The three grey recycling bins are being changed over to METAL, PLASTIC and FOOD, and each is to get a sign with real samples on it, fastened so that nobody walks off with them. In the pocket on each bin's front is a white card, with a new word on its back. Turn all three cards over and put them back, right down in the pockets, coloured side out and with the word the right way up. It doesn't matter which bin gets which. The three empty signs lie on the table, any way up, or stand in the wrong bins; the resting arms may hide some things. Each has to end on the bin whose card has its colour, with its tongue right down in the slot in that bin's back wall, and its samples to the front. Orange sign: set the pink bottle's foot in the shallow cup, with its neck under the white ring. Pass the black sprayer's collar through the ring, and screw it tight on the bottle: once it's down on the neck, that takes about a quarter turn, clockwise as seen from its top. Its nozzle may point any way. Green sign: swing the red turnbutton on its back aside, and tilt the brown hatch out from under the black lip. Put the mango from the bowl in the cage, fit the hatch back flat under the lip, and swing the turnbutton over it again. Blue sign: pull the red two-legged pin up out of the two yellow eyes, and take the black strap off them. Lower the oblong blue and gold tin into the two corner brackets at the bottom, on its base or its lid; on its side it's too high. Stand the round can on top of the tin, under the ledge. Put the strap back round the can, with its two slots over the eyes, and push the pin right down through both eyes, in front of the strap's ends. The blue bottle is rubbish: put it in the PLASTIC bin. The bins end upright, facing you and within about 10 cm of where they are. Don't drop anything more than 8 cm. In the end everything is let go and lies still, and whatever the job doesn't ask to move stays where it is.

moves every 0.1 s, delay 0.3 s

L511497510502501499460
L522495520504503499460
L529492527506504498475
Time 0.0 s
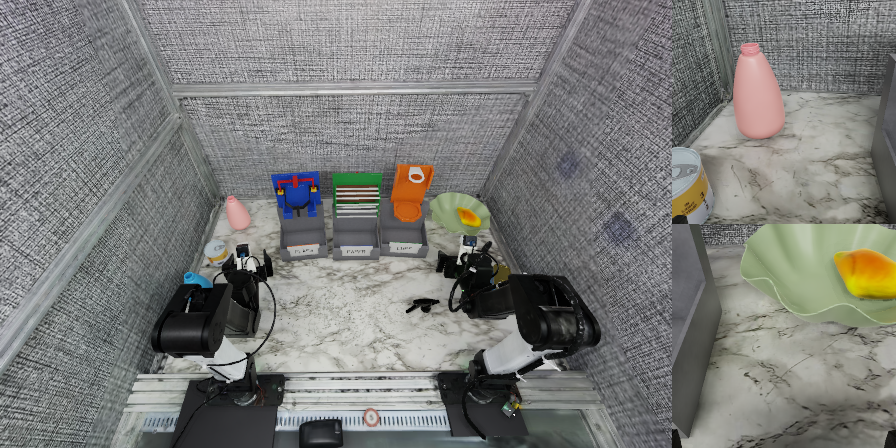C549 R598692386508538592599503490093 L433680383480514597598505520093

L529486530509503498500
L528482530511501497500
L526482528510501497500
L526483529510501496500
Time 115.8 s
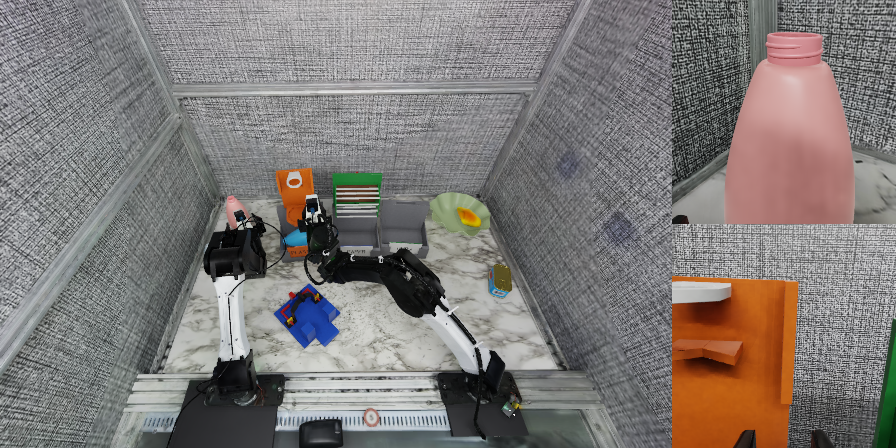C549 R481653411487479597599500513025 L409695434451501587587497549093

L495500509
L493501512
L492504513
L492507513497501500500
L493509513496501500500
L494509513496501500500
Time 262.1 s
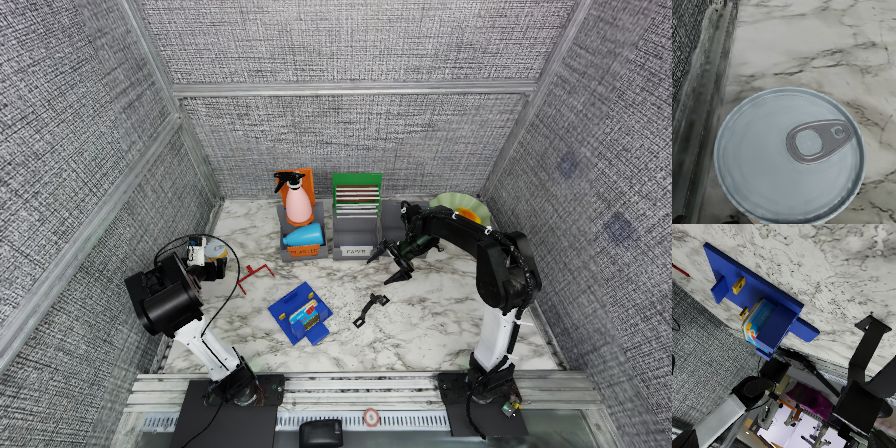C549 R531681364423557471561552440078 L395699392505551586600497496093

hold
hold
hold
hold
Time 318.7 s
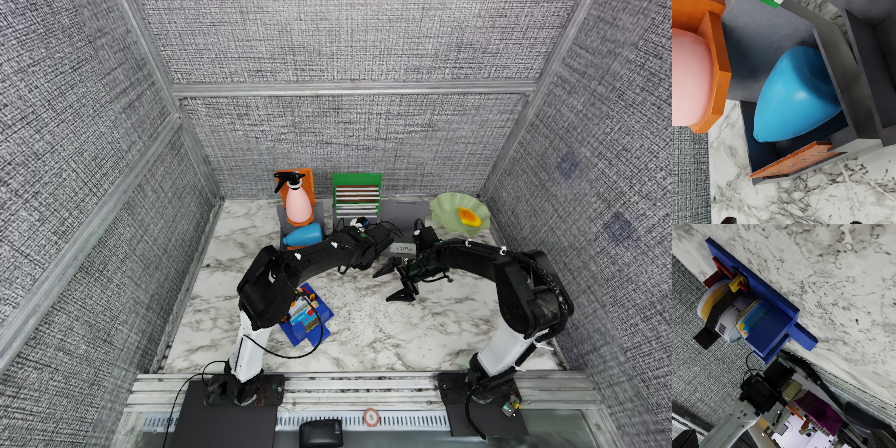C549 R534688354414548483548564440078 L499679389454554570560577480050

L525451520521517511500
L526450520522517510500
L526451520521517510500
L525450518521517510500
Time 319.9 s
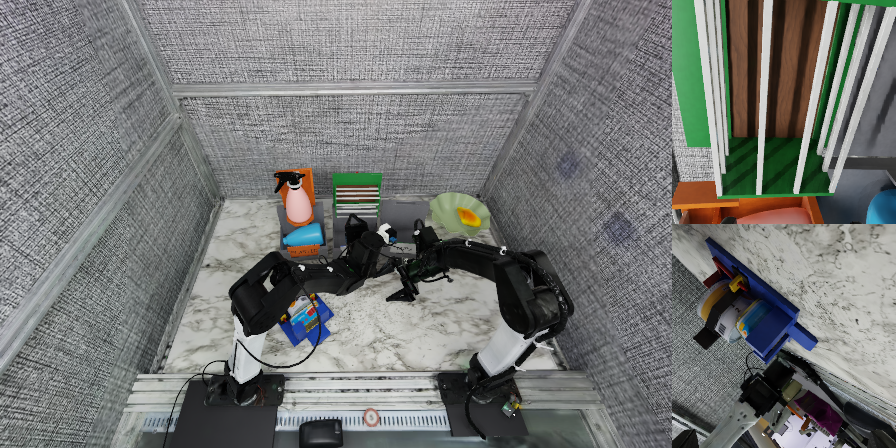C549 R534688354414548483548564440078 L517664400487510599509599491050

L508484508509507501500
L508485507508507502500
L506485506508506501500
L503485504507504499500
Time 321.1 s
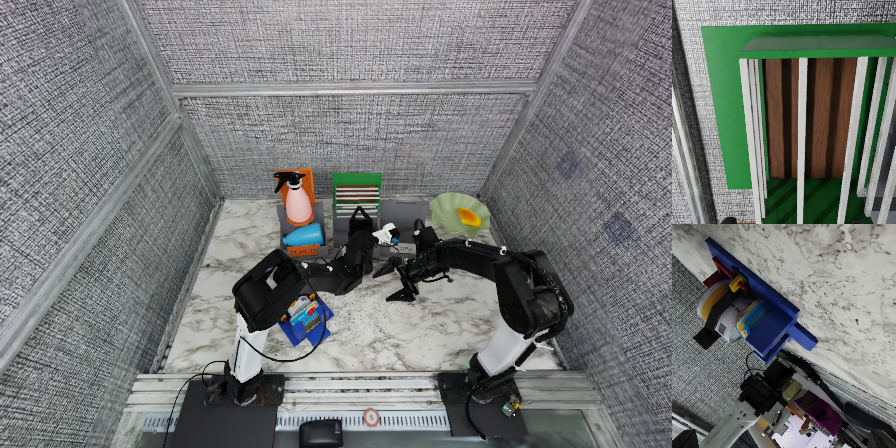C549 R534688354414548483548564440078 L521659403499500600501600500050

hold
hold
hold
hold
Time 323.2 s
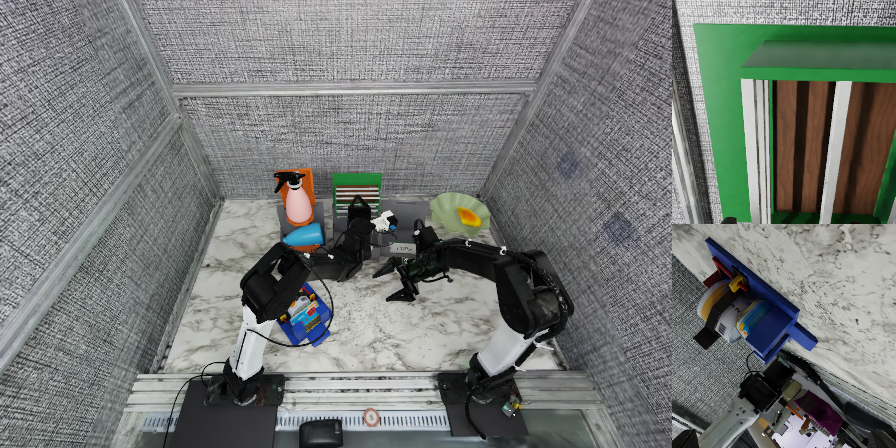C549 R534688354414548483548564440078 L521658414499499600502600501050

L500499502
L500499502
L500499502
L500498501
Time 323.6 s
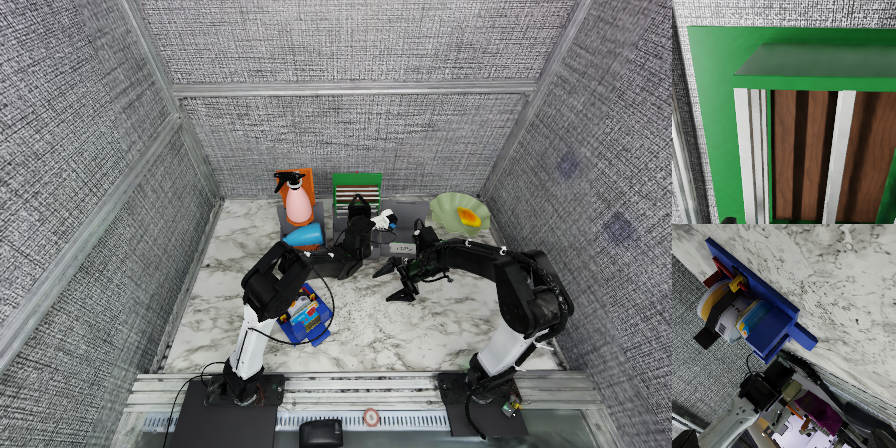C549 R534688354414548483548564440078 L522658415499499600502600501050

hold
hold
L500500500500500500460
L499499500500500500460
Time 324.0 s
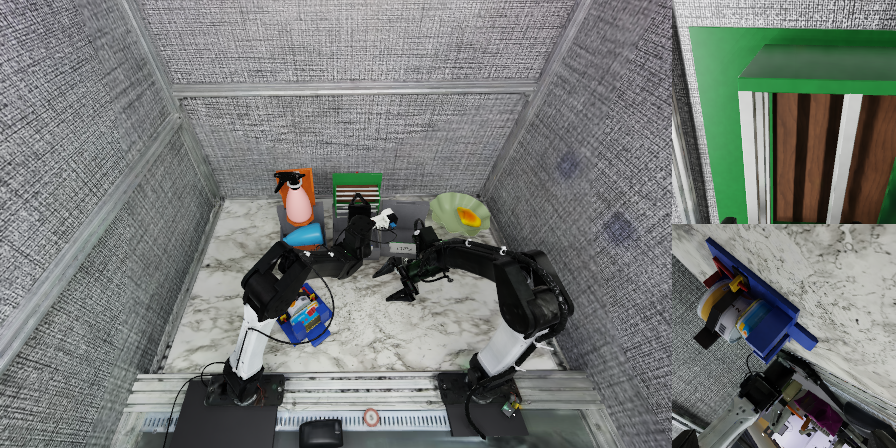C549 R534688355414548483548564440078 L522658415499499600503600501050

L499499500500500500468
L499500500500500500468
L499500500500500500468
hold
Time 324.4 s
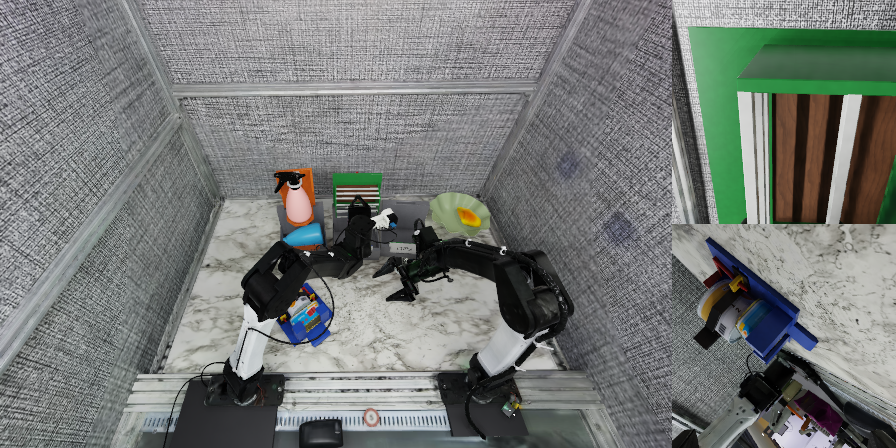C549 R534688355414548483548564440078 L522658415499499600503600501033

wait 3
L499498501
L499495502499500500490
L499493502
L499491503498500500490
L498492502
L498492502
L498492501
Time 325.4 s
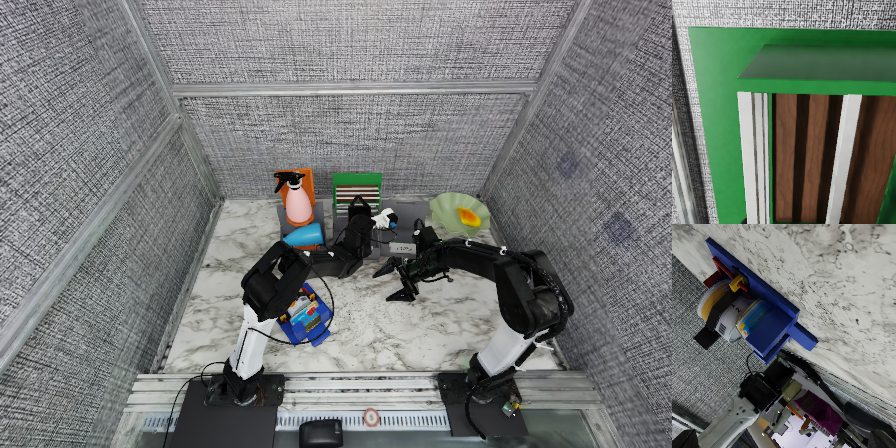C549 R534688355414548483548564440078 L522658415499500600503600500033

L498492501
L498492501
L498492501
L498493500
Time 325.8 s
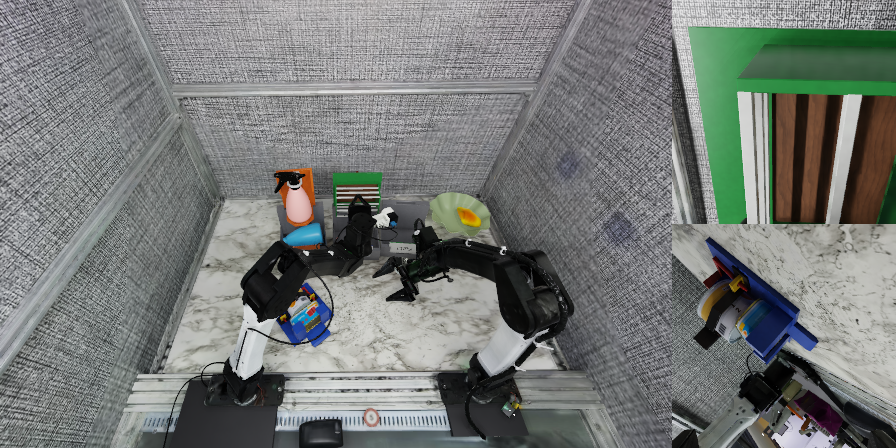C549 R534688355414548483548564440078 L522658416499501600503600499033

L499493500
L499493500
L499494499
L499494499
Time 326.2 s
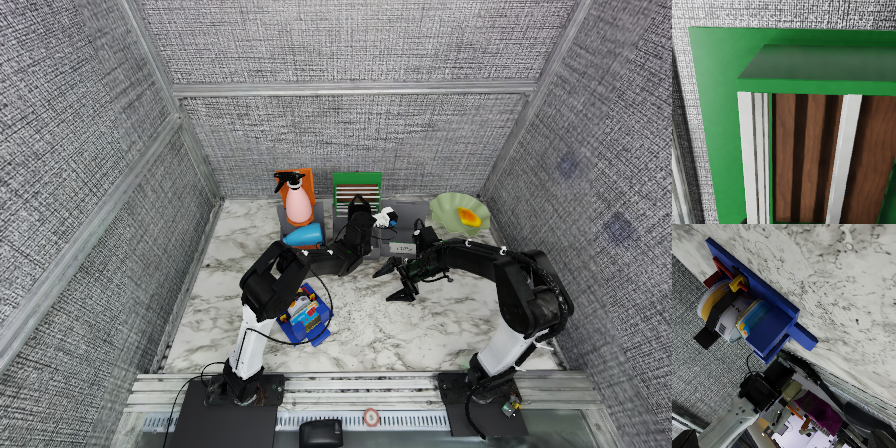C549 R534688355414548483548564440078 L522658416500502600503600498033

L499494499
L499494499
L499494499
L499494499
L499495499
L499495499
L499495499
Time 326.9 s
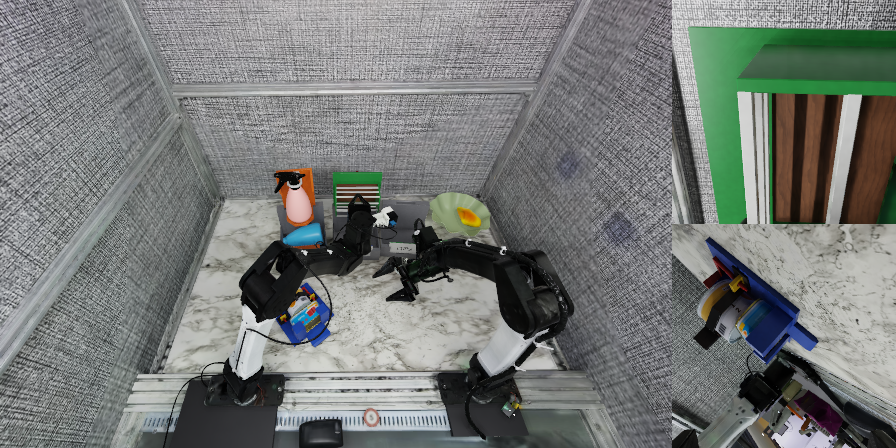C549 R534688355414548483548564440078 L522658416500502600502600498033

L499495499
L500495499
L500496499
L500496500
L500496499
L500496500
L500496499
L500496500
L500496500
L499499499
L498501499501501499490
L498501499
L498501499
L498502499
L498503500
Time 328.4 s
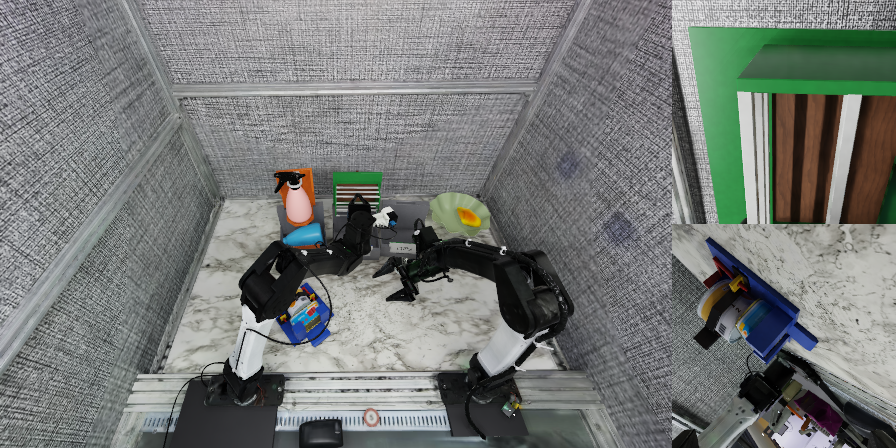C549 R534688355414548483548564440078 L522657416500502600502600498033

L498504500
L499504500
L499504501
L499504501
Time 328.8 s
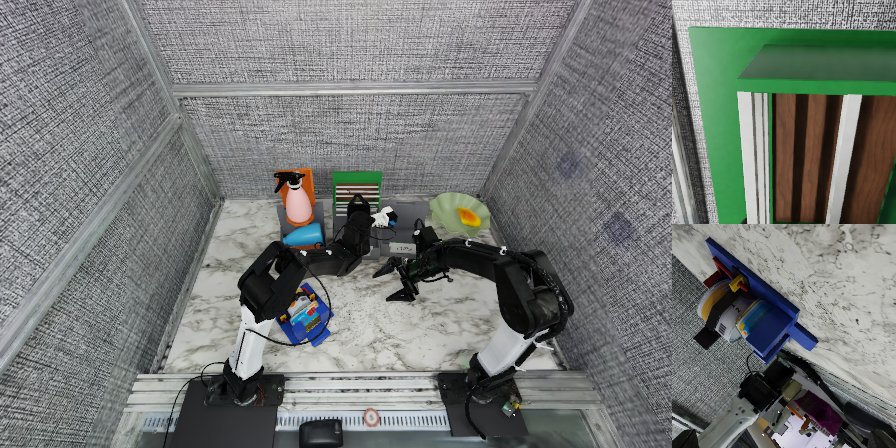C549 R534688355414548483548564440078 L521657415501501600502600499033

L499504501
L499504501
L499504501
L499504501
L499504501
L499503501
L499504501
L499504501
L499503501
L499503501
L499503501
L499502499501500500490
L499500498
L499500498
hold
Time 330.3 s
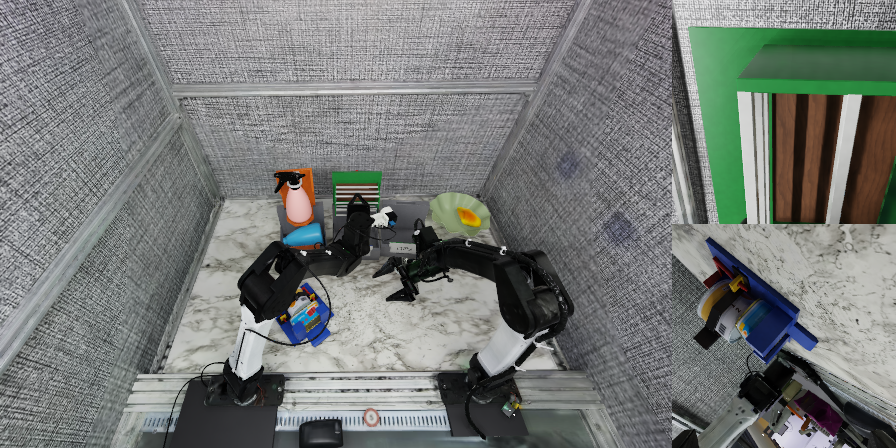C549 R534688355414548483548564440078 L521657415501501600503600499033

hold
hold
hold
hold
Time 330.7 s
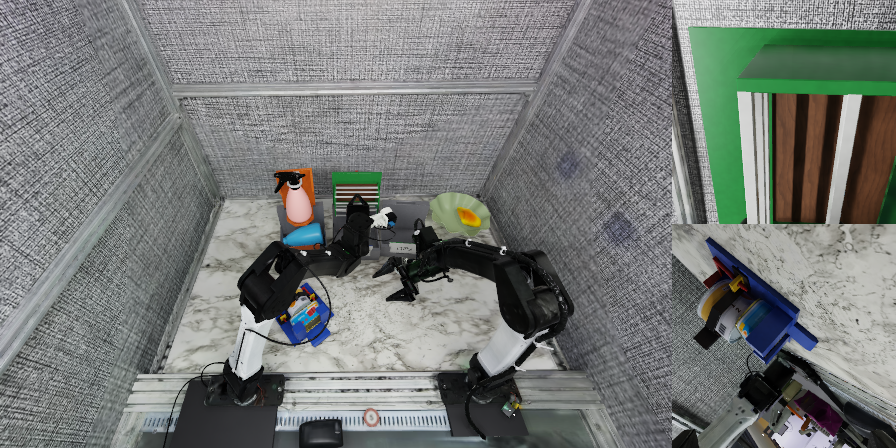C549 R534688355414548483548564440078 L521657415501500600503600500033

hold
L501497499
L501495499
L501493499
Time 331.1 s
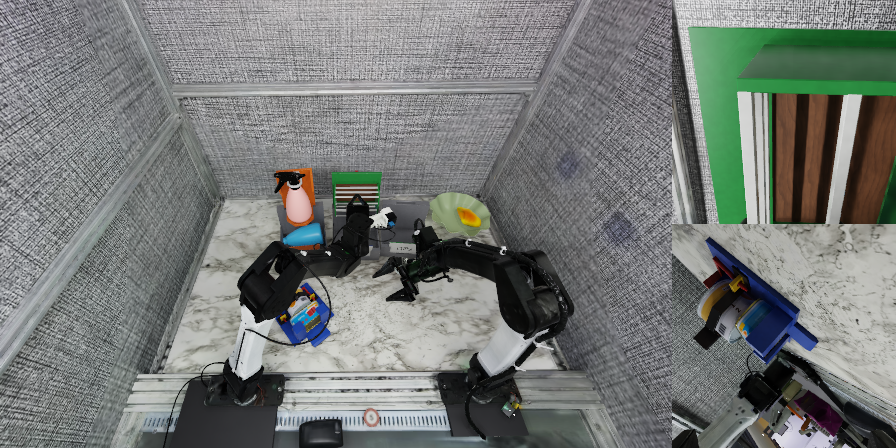C549 R534688355414548483548564440078 L521657415501500600504600500033

L501491499
L501488499
L501485499
L501484499
L501481499
L501479499
L501478499
L501475498
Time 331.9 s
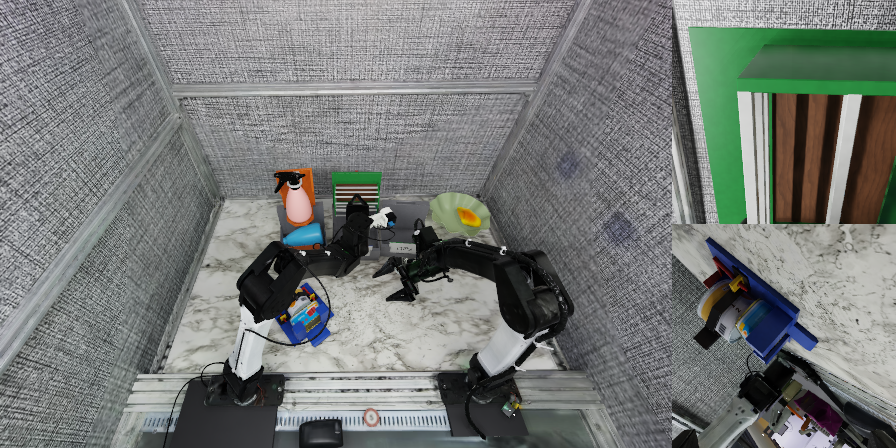C549 R534688355414548483548564440078 L521657415502501600503600499033

L501472498
L501471498503498500490
L501469497503498499490
L500466497504498499490
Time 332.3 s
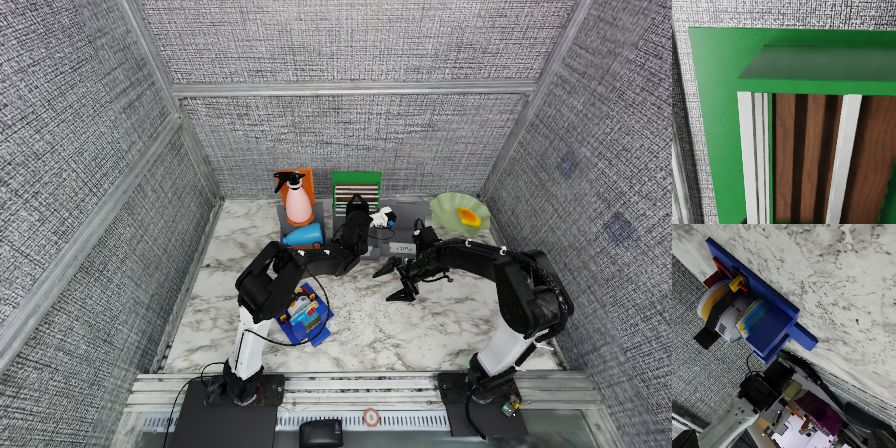C549 R534688355414548483548564440078 L521657416502502600503600498033

L500465497504498499490
L500462497504498499490
L500460497504498499490
L500459496505498498490
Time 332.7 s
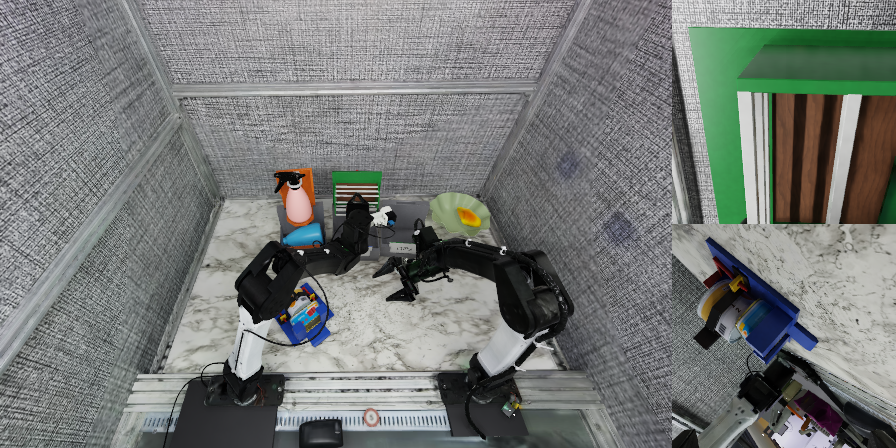C549 R534688355414548483548564440078 L521656416502504600502600496033

L499457496506498498490
L499454496506498498490
L499453496506498497490
L499453496507498497490
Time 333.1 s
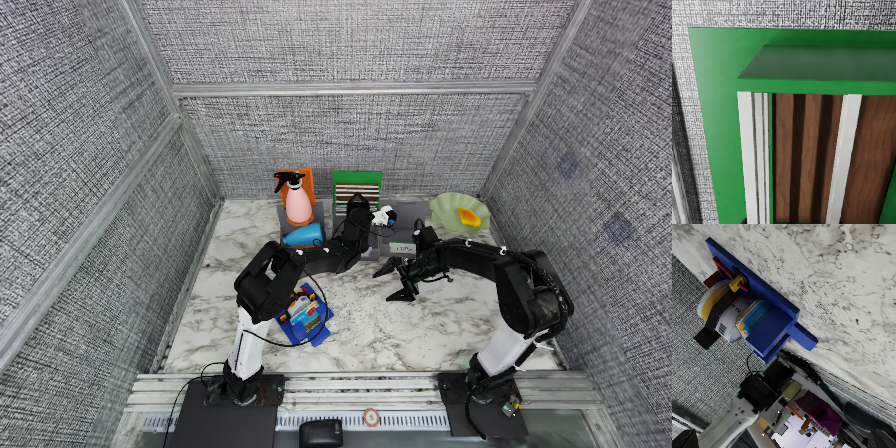C549 R534688355414548483548564440078 L521656416503505600501600495033

L498454495507498497490
L498454495508498496490
L498454495508498496490
L498455496508498496490
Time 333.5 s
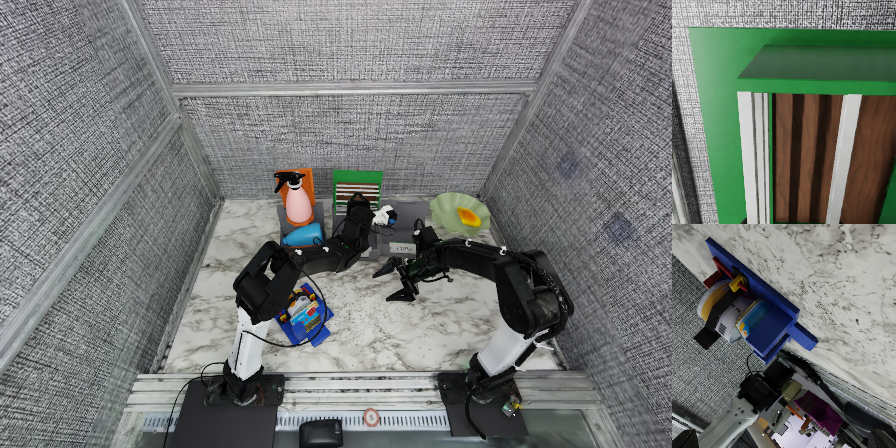C549 R534688355414548483548564440078 L522656416503507600500600493033

L498455495508498496490
L498456496508498496490
L498471497506498496490
L504500500
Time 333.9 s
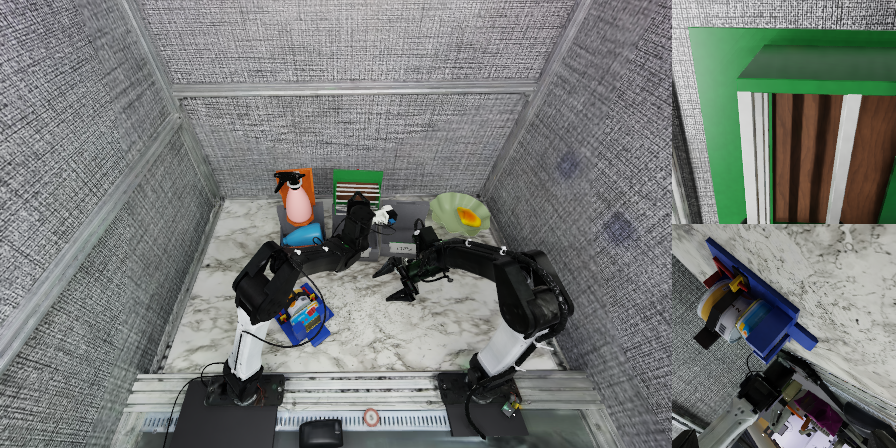C549 R534688355414548483548564440078 L521648415502503600501600497033

L510528503496502503490
L513538505493503506490
L513537505493504505490
L510531504494503504490
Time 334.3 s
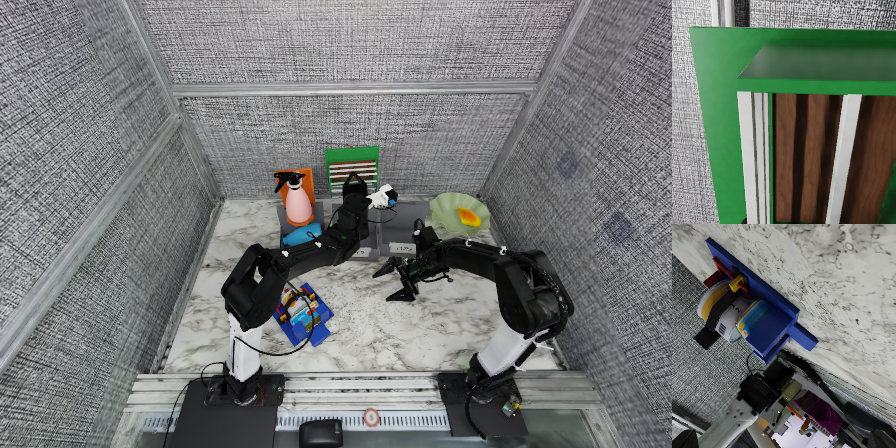C549 R534688355414548483548564440078 L518635415497493600508599507033

L507520501496503503490
L504507499
L502499499
L501496499
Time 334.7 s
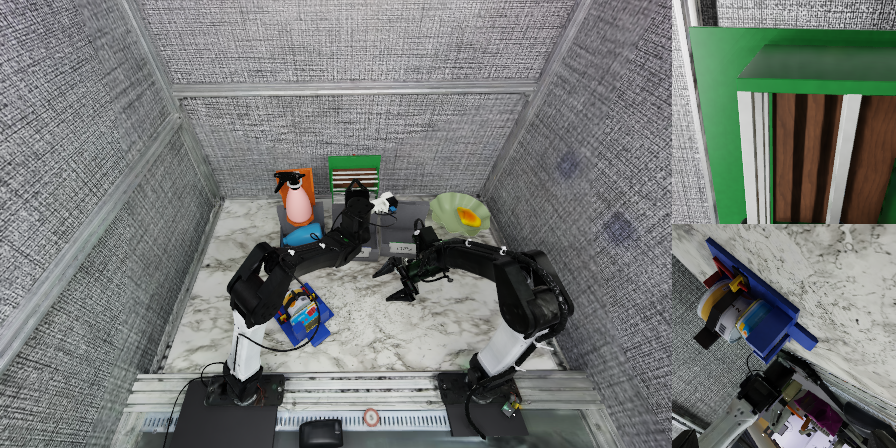C549 R534688355414548483548564440078 L520644416499499600502600501033

L500496499
L500496499
L499496499
L499496499
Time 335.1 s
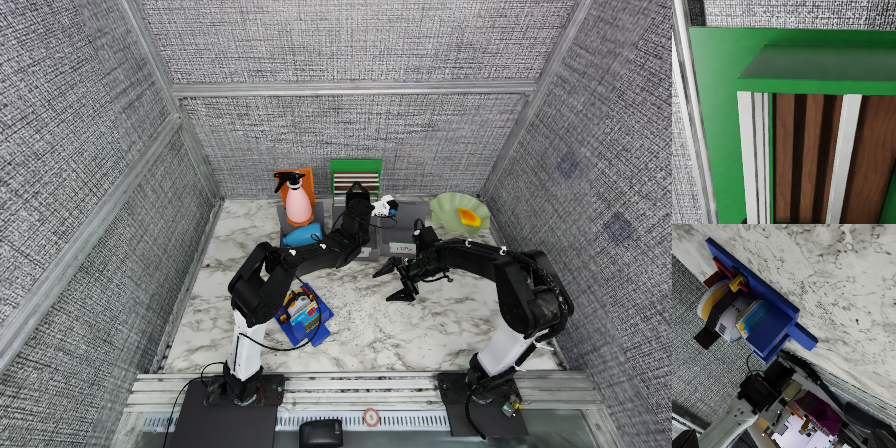C549 R534688355414548483548564440078 L520645416500500600502600500033

L499496499
L500496499
L499497499
L499497499
R504490506507501503460 L496485500497500492490
R506480512515501505460 L492472500494500485490
R509470516522502508476 L489459501491500480490
R510464519526502510500 L486445500490500475490
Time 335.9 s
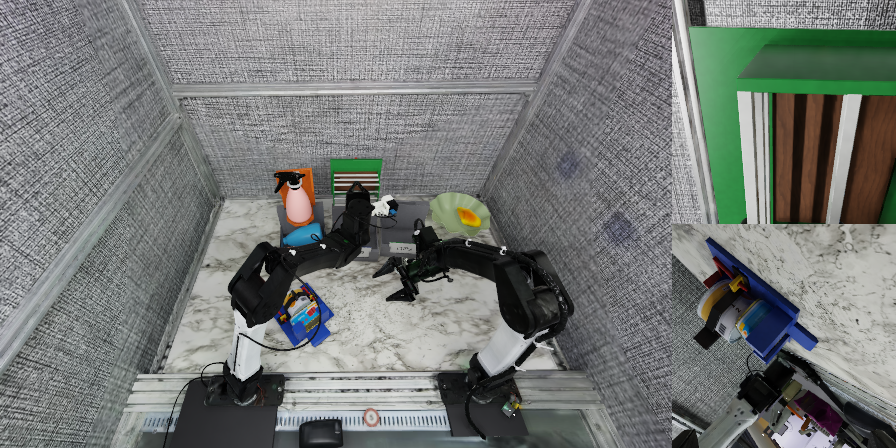C549 R534687355414548484548565441050 L520645416500502600505600498033

R510465518526502510500 L483441499490501473490
R509467516525501511500 L479449498488501474490
R508468515525500511500 L478465495486502477490
R508466516526500511500 L480477492484503479490
